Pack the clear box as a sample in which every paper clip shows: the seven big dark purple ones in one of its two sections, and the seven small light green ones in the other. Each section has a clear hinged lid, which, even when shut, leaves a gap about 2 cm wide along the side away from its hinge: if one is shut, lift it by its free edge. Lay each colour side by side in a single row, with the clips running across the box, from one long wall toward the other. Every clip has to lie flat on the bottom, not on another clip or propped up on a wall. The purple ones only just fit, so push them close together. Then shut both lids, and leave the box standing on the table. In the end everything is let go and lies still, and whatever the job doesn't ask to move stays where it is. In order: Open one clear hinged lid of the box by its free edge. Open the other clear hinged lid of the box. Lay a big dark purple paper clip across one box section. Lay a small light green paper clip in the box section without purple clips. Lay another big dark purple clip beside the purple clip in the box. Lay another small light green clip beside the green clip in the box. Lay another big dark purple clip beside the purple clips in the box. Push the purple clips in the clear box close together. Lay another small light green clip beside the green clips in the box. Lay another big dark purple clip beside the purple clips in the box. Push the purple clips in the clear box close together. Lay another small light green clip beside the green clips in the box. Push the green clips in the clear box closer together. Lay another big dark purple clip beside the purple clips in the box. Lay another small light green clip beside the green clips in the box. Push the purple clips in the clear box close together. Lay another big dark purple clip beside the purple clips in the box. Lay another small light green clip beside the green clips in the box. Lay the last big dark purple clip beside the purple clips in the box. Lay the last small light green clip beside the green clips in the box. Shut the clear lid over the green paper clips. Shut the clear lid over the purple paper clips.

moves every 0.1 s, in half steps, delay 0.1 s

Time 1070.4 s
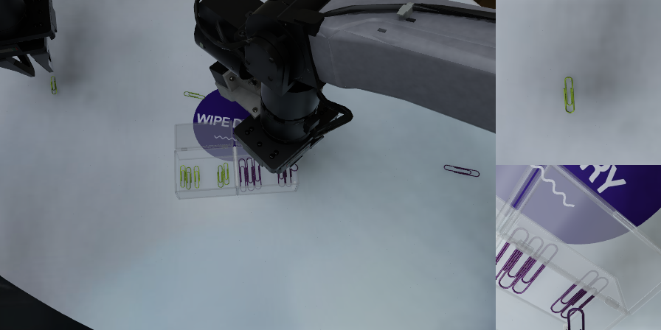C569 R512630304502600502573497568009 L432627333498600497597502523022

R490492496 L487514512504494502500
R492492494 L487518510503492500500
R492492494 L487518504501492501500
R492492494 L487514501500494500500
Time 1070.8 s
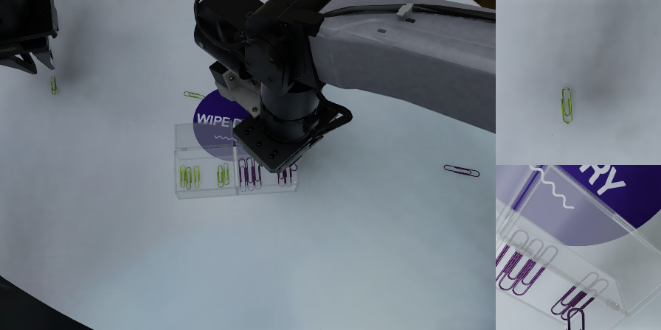C569 R512630304502600502573497568009 L432628335499600499597502523022

R493492496 L487510501500494500500
R493492498 L487508501500494500500
R496492501 L486508500499494501500
R497494503 L487508498499494501500
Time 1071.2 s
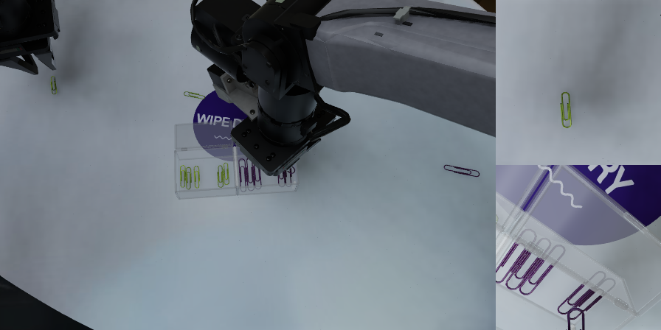C569 R511630303502600502574497568009 L432629335499600500597501524022

R497492503 L487506498
R497494503 L490504498
R497494503 L494502500
R499494501
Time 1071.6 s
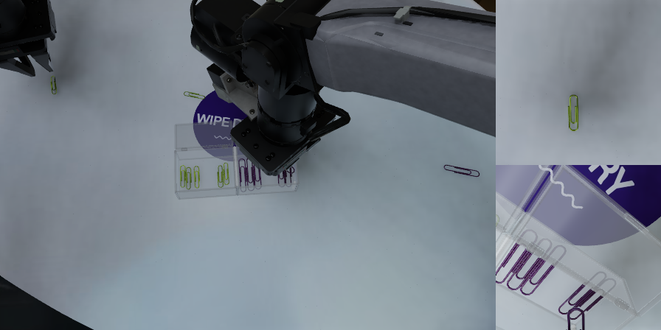C569 R511630303501600502574498568009 L430630335499600499597502526022

R500496500
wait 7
R496502498 L500514500
R490508496 L497526503
R492520497 L496542504
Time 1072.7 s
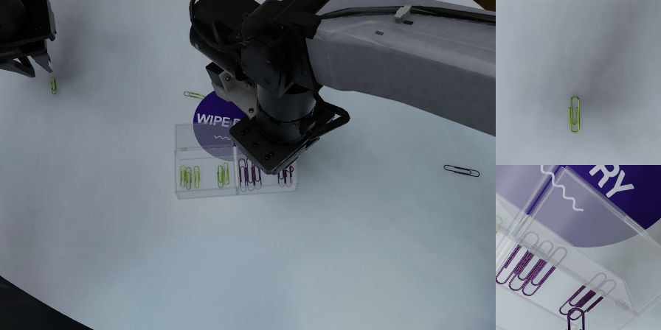C569 R511629303501600502574498568009 L430631334499600499596502526022

R494530500 L496546510
R497530503 L496534510
R498538504500514500500 L497526511
R501546501499528499500 L496522510
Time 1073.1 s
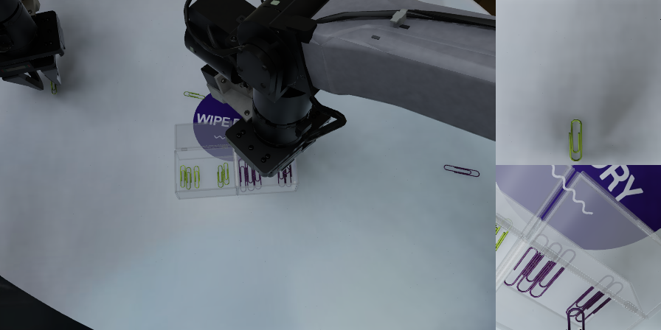C569 R510629303500600503573498568009 L430638334499600497596502526022

R503546500497526497500 L497516508
R504546499497532497500 L497518506
R504546499497532497500 L497516506
R506548497497536497500 L498516504
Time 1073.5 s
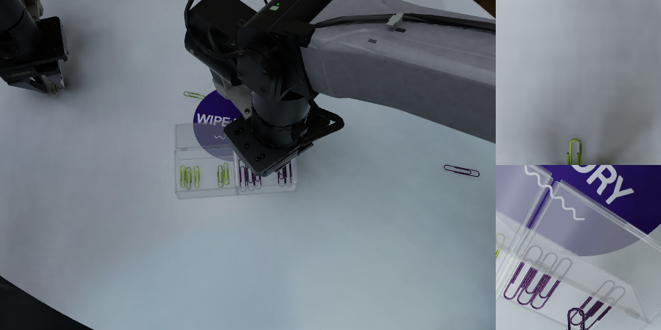C569 R509631303500600504581498558009 L430641334499600498596502526022

R506548497496544496500 L498512504
R504550499496550496500 L497508503
R504548499496556496500 L497508503
R507548499496558496500 L497508503
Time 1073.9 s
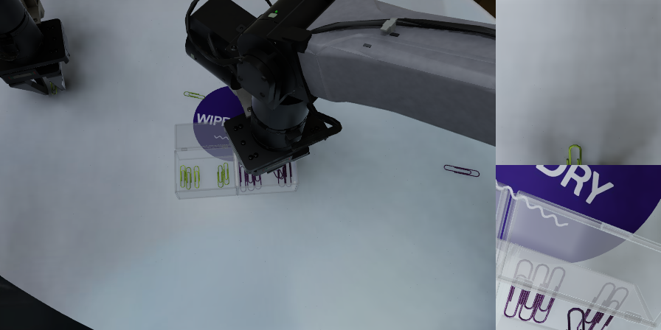C569 R509633303500600504591498541009 L430642334499600498596502526022

R507544499497560497500 L497508503
R509542497497560497500 L497508503
R509540497496544496500 L497508503
R509538497496528496500 L499508501
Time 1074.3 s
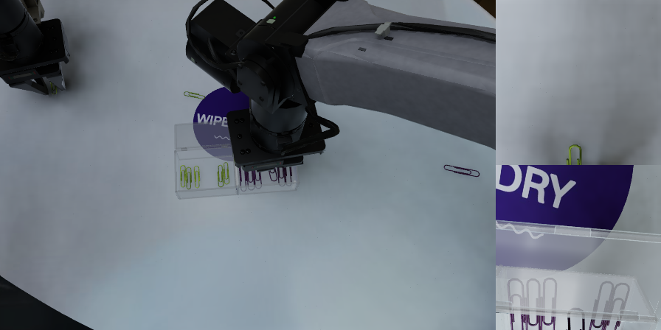C569 R509634303501600503599499515009 L430642334499600498596502526022

R509536497497516494500 L497508503
R507536499497508494500 L497508503
R509536497497506494500 L497508503
R509534497496504496500 L499508501
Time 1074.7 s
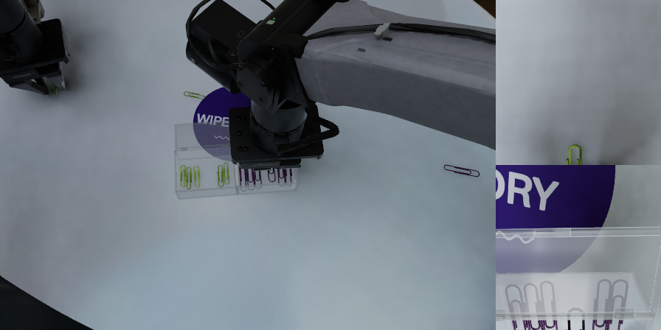C569 R508635303501600503600499507009 L430642334499600498596502526022

R507530496 L497508503
R504518499 L497508503
R501506501 L497508503
L497508503
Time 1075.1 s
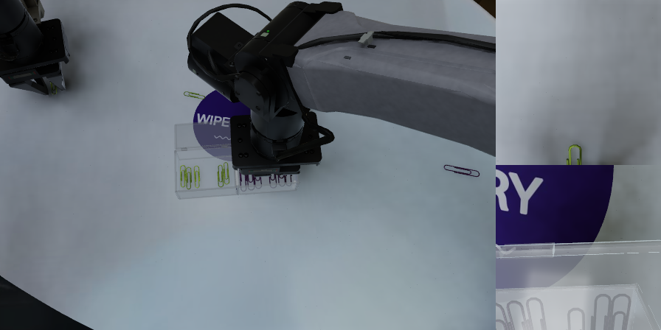C569 R509639303503600501600497506009 L430642334499600498596502526022

L499508501
L497508503
L497508503
R504496502 L497508503
R507494502 L497508503
R507494502 L497508503
R508496503 L499508501
R507496504 L497508503
R506494503 L497508503
R506494503 L497508503
R504494504 L497508503
R506494506 L497508503
R504494504 L497508503
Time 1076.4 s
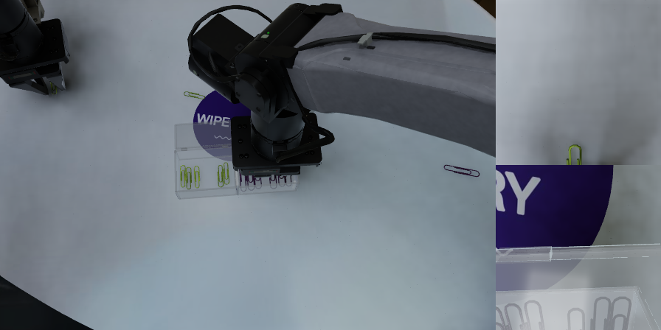C569 R509639303503600501600497506009 L430642334499600498596502526022

R503494503 L497508503
R501494501 L497508503
R500494500 L499508501
R500494500 L499508501
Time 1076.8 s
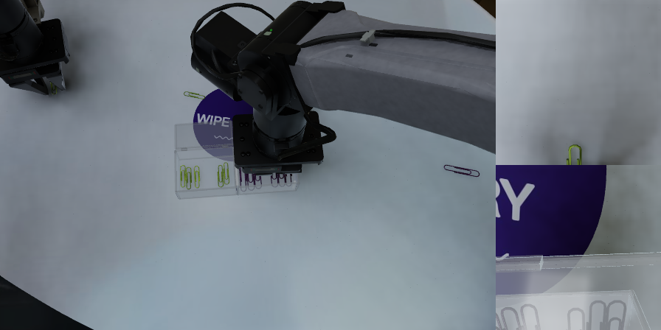C569 R510639303503600501600497506009 L430642334499600498596502526022

R500494500 L497508503
R500494500 L497508503
R500494500 L497508503
R500494500 L499508501
R500494500 L497508503
R500494500 L497508503
R500494500 L497508503
R500494500501500501506 L497508503
R500494500503500500506 L497508503
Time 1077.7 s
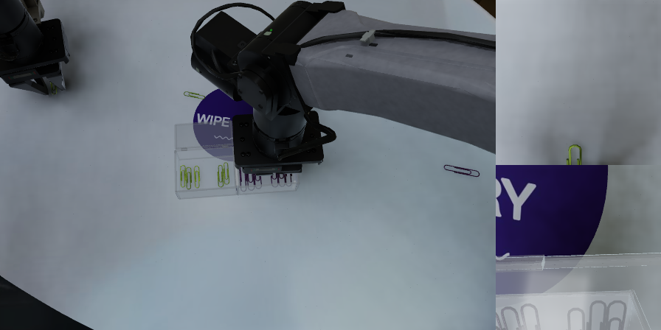C569 R510639303503600501600497506009 L430642334499600498596502526022

R500494500 L499508501
L497508503
L497508503
L497508503
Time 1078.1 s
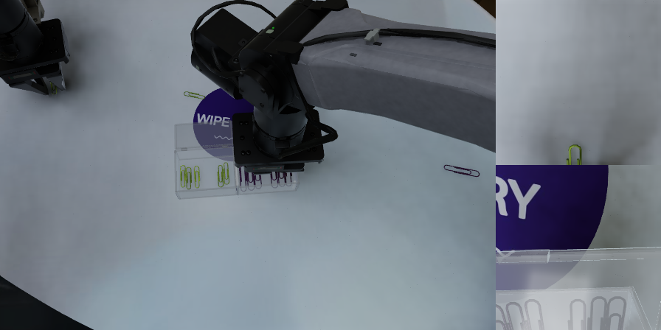C569 R510638303502600502600498506014 L430642334499600498596502526022

R501504499 L497508503
L499508501
R501488499 L497508503
R503474500 L499508501
R503476500 L497508503
R500478503 L499508501
R496484507 L499508501
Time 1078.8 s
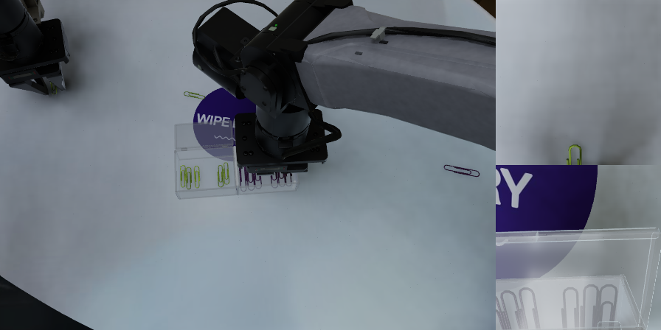C569 R511637302503600501600497506014 L430642334499600498596502526022

R494488508 L497508503
R493488510 L497508503
R493488510 L499508501
R493490510 L497508503
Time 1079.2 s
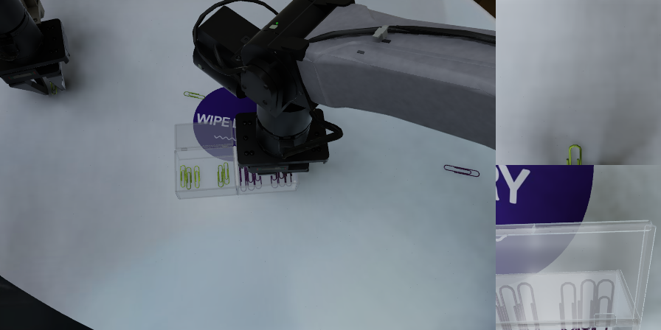C569 R511636302503600501600497506014 L430642334499600498596502526022

R497494506 L497508503
L497508503
L499508501
L497508503
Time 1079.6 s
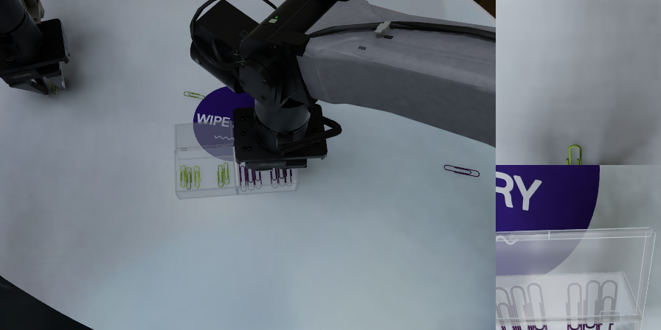C569 R510635303503600502600497506014 L430642334499600498596502526022

L497508503
L499508501
R496470501 L497508503500500500485
R494442500 L497506503500500500485
R493436498 L496506501500500500493
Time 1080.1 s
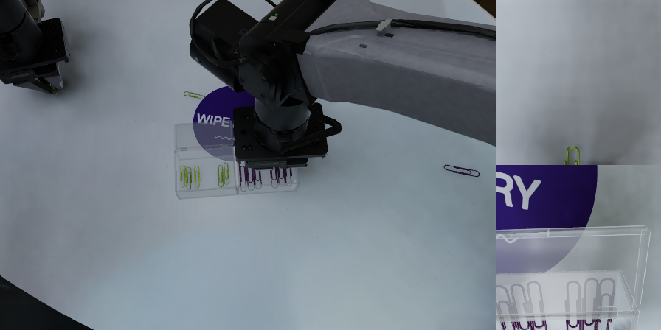C569 R510633304503600502600497506014 L430642335499600499596501526011

R500428494 L496506498
R505424487496500496500 L496506498
R506442486496500496500 L496506496
R527468485494484494510 L496490496
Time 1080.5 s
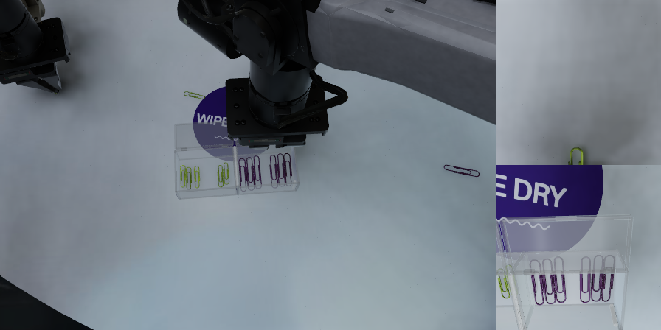C569 R508621306501600504600499506014 L430642335499600499596501526007

R553496483493468493510 L497476497
R577506485494456494505 L496450498
R595510490494452494500 L496424498
R585510499497456497500 L497414500
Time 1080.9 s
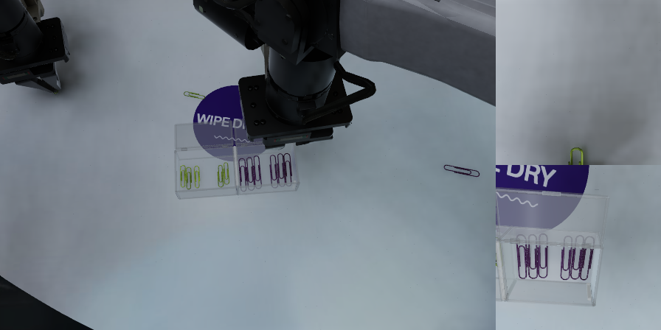C569 R515617303502600503598497519023 L430641335499600499596501527007

R571510505500456500500 L516400490
R566516503499456501500 L533394474499504501500
R568518504500454503500 L545382463500508500500
R545516510501466504500 L540390470504506502500
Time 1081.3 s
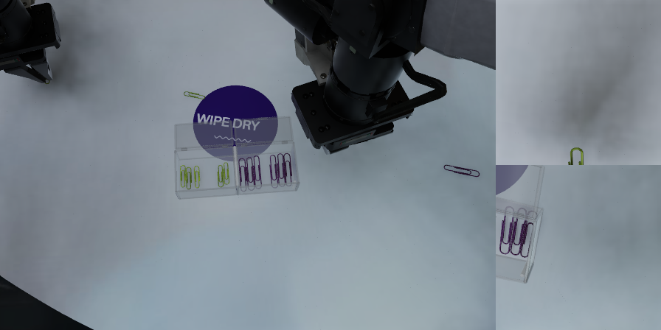C569 R528616302503600501593496536023 L430635335499600496596502527007

R541514508501466504500 L556392466508506500500
R542516509501464504500 L566404459508506500500
R559518507500462503500 L580412448506506500500
R549516508501468504500 L568426449504506502500
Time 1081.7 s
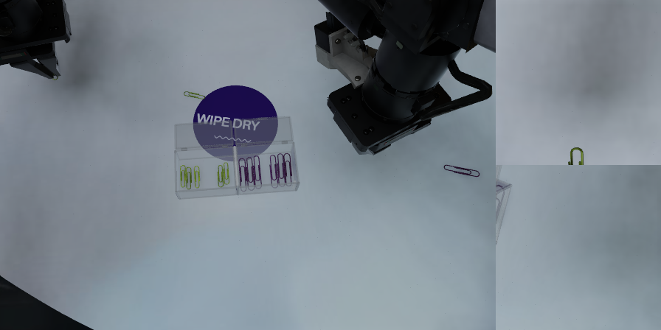C569 R537616303503600501587497550023 L438627332499600498597502524007

R548514507504464504500 L566440442
R551516507504462504500 L565450438503502500500
R562518507503460503500 L572452434503502500500
R546516508503466503500 L561448451506502500500
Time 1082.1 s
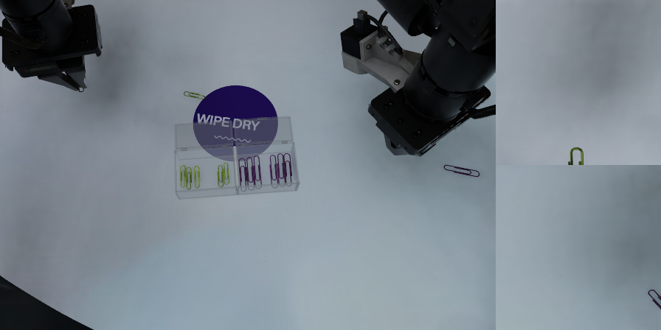C569 R547616303502600501579498561023 L448625324498600496598503520007

R545518510501464504500 L563448456509502497500
R549518508500462503500 L565452452509502497500
R562520507500460503500 L576454444507502499500
R545518504500466503500 L566452456509504497500
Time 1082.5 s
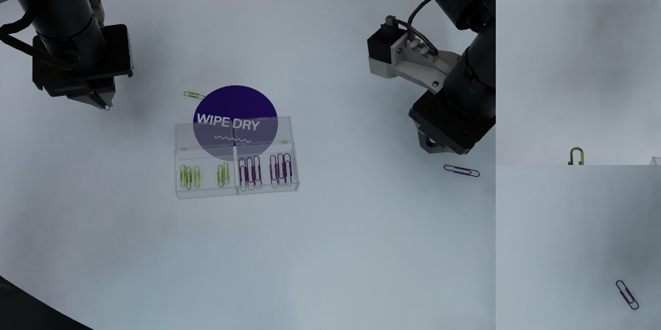C569 R557616304501600502570498572023 L458624318497600495598504518007

R547522503501464504500 L566452459510502496500
R549528503501460504500 L563454456510500496500
R564534503500458503500 L573454449510502496500
R545530507501464504500 L563452459511502495500
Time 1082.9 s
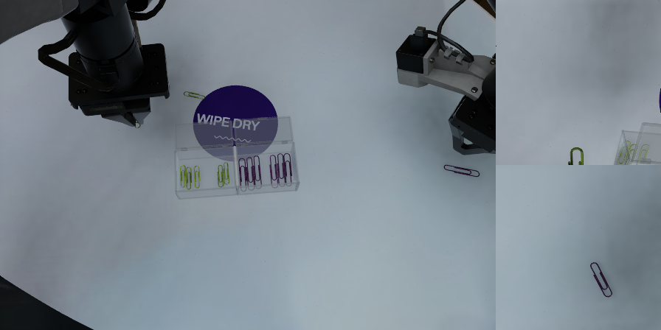C569 R566617303501600501559499581023 L468624311496600494599505515007

R531536509501464504500 L563458459511502495500
R524544508501462504500 L565464458511500495500
R525552506501460504500 L572470454510500493500
R521546508503466503500 L565468461510502493500
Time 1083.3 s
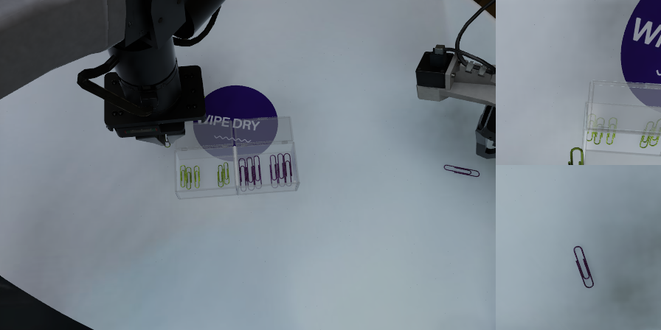C569 R573620303500600500546500589023 L478625305495600495599505512007

R510542510504466504500 L552478470510502493500
R501540510504466504500 L540488478510500493500
R498542507503468506500 L534494481509500495500
R497540506501472504500 L534494484507502493500
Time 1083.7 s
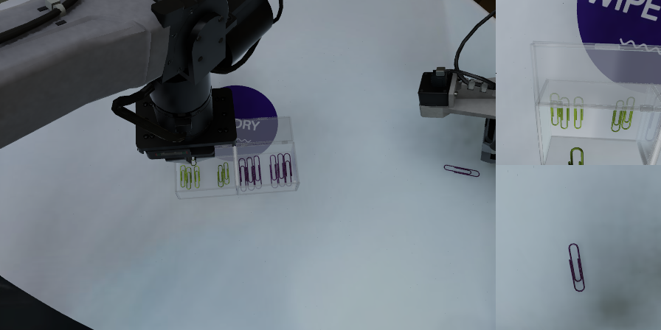C569 R575624304500600501532499595023 L485627300495600496599505510007

R497536506501478504500 L534492487507504493500
R497532506501484504500 L524488491507502493500
R497530503498490504500 L517490492506502494500
R497526500498494504500 L514494492504504496500
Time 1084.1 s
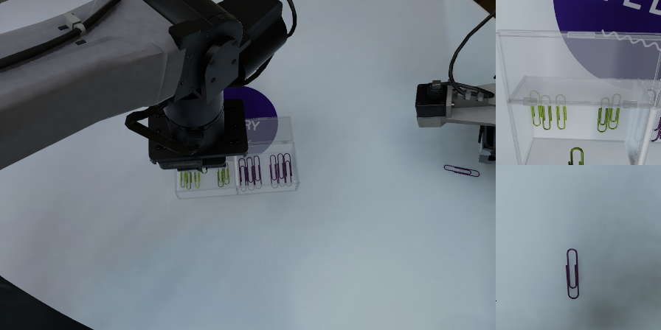C569 R575626304499600502523498597023 L488629299496600498600504509007

R497526500 L514494495504504496500
R497526500 L514496495504506496500
R499526499 L514500495504508496500
R499522499 L513498493503508497500
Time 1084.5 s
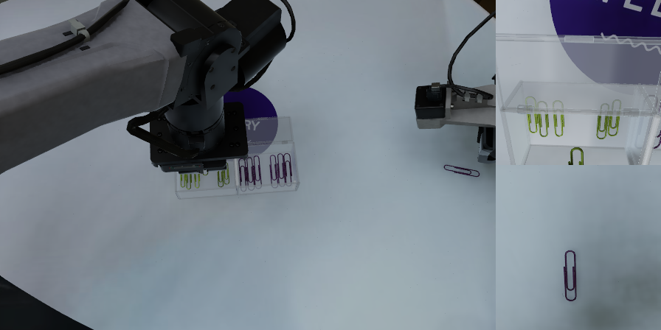C569 R576626304499600503521497598023 L488630299497600498600503509007

R497516500 L513494493503506497500
R494510500 L513488493503506497500
R494506500 L513486493503506497500
R496502498 L512484492503506497500
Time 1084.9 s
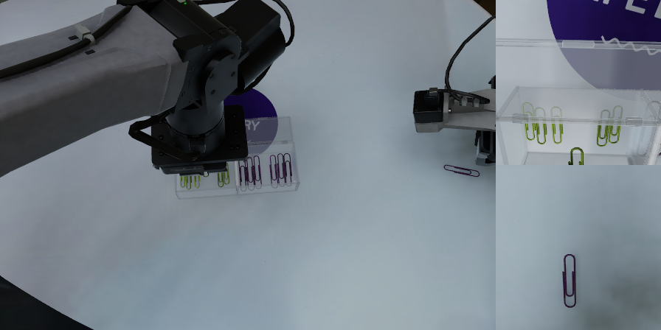C569 R576629305499600502521498598023 L488632299497600498600503509007

R494502497 L512484492503506497500
R496500496 L510484493503506497500
R497500497 L507486496
L503486500
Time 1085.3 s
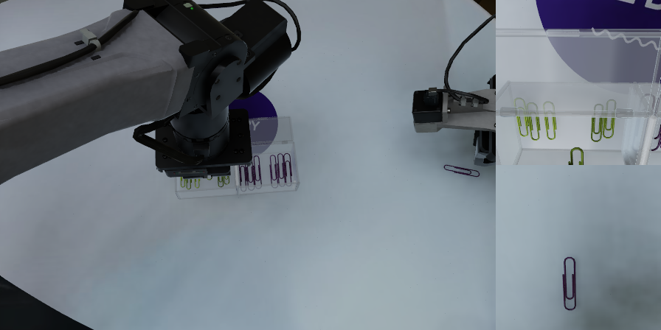C569 R576629305499600502520498598023 L489632298497600499600503507007

L501486501
L501486501
L501486501
L501486501
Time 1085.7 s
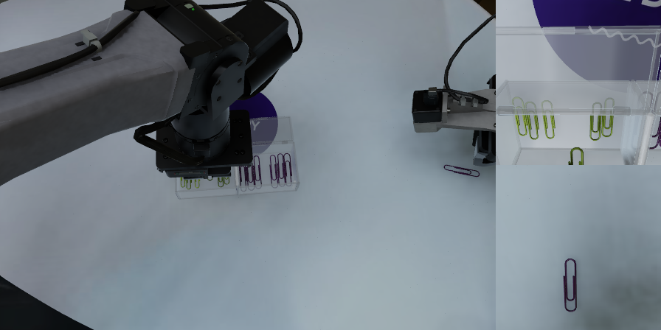C569 R575629304498600502520498598023 L489632298497600499600503506007

L500490500
L500494500
hold
hold
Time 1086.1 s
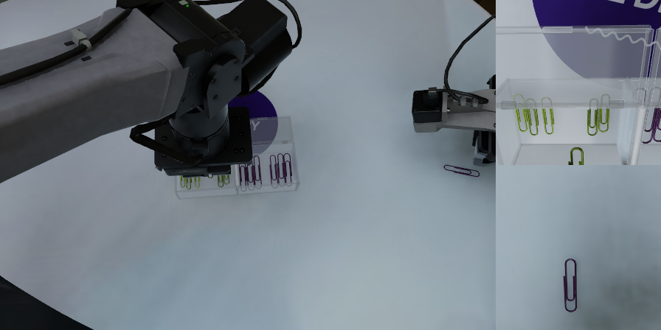C569 R575629304498600502520498598023 L490630298499600500600501506007

hold
R500514497 L498508504
R500526494 L497514508
R499542496 L498526507
R498546504 L498534507
R497536514506502500500 L500538506
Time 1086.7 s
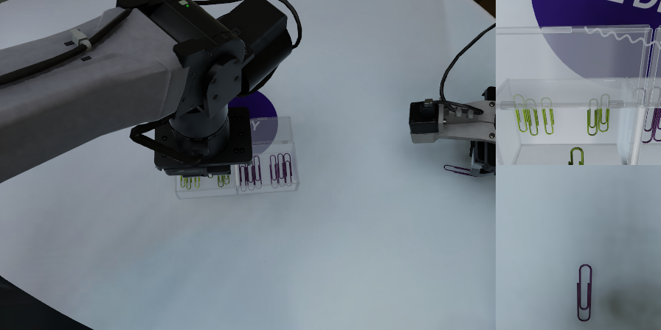C569 R576633302498600499520502598023 L490630298499600500600501506007

R497528517508500500500 L498544504
R497524517508500500500 L498548504
R497522514508500500500 L498548504
R498522513506500500500 L498546504
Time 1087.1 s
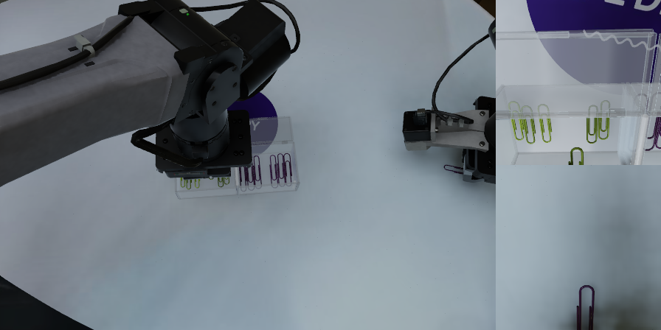C569 R576638302498600499521502598023 L490632298499600501600501506007

R498520513506500500500 L500546506
R497520511506500500500 L498546504
R498514510506500500500 L496546504496498504500
R498508510506500500500 L494548503494496506500
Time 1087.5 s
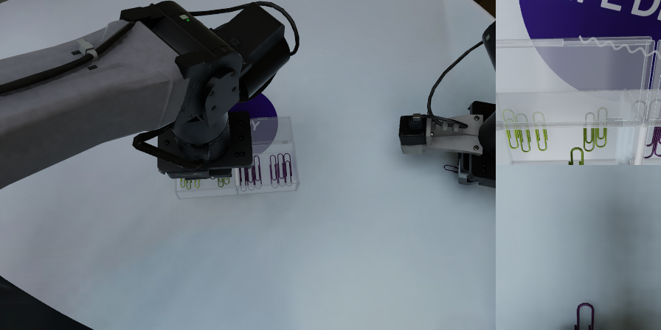C569 R576641302498600499521501598023 L490634299500600502600500506007

R498508510506500500500 L496548501496498504500
R498508510506500500500 L496546501496498504500
R498508510506500500500 L496542501496498504500
R498508510506500500500 L496538501496498504500
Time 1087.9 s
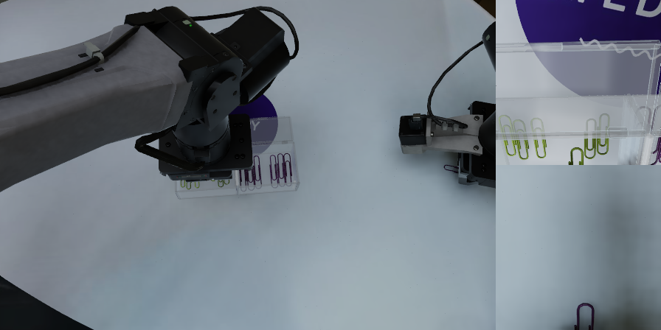C569 R576641302498600499521501598023 L490635299500600502600500506007

R498508510506500500500 L496538501496498504500
R498508510506500500500 L496538501496498504500
R497508508 L493538501496498504500
R498508510 L494532500496498504500
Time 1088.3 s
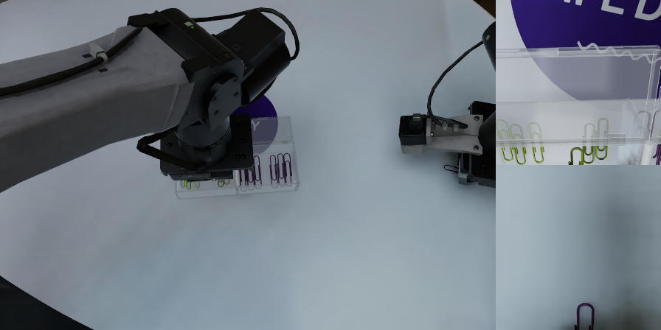C569 R576641302498600499521501598023 L490637299500600501600500505007

R497508508 L496518498
R497508508 L500504503
R497508508
R498508507
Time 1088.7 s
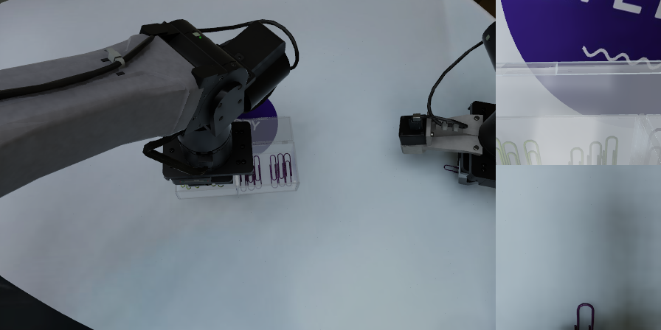C569 R576641302498600499521501598023 L490640299498600500600502505007

R498508507
R498508507
R498508507506500500484 L497500500499498501506
R498506507506500500484 L497500500500498500506
R498506504503500500492
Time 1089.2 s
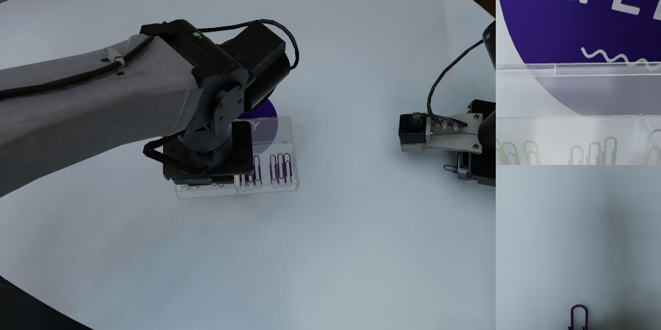C569 R576641303498600500521500598012 L490640299499600500600502505010

R499506499
R499490499 L499486501
R499476499 L499472501
R499444499 L497436500
R499410499 L496400498
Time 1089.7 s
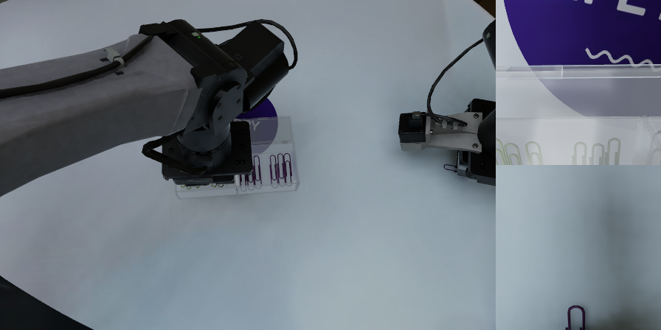C569 R576641303498600500521500598009 L490640299498600499600502506012

R498414504 L497374500
R497434503 L494362497
R499466490 L489390491
R500478489 L483428497497484503510
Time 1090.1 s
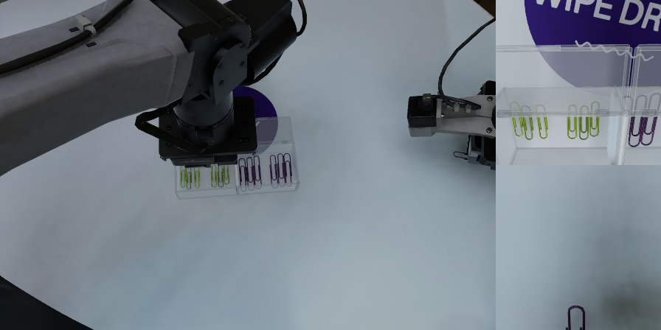C569 R575633304498600502521499598009 L491627301499600501600501506012

R499478496 L480458502496468504510
R499478499 L482468522497454503506
R497478503 L488474539499448501500
R497480506 L489482549497444503500
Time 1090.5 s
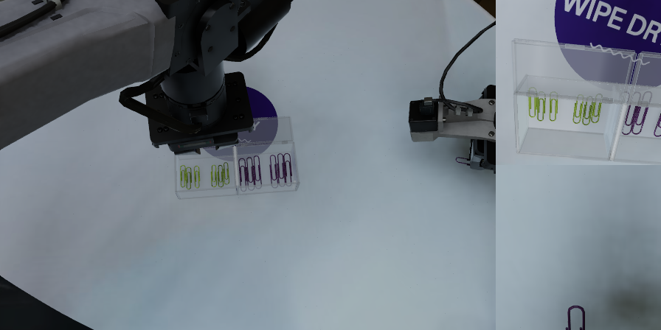C569 R576632303499600499520501598009 L489621304499600501598500521022

R498488504 L489490549496444504500
R500496503 L486492546496444504500
L488492545496444504500
L488490545496442504500
